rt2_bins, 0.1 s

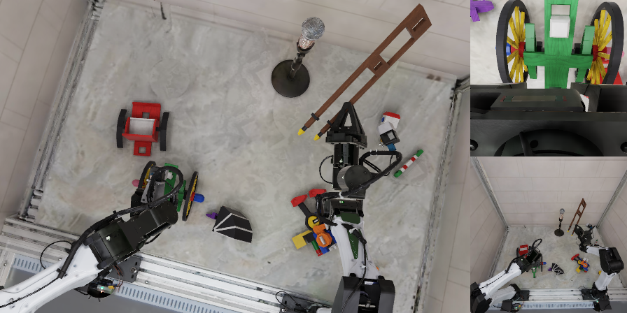R 528 -218 247, 98 17 4, -14 58 80, 10. L 225 166 153, 54 -7 -84, 0 100 -8, 54. Camera 236 -15 1139, 13 3 -99, 24 -97 0

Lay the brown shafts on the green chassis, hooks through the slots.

0 128 128 128 128 128 128 255 128 128 128 128 128 128 102
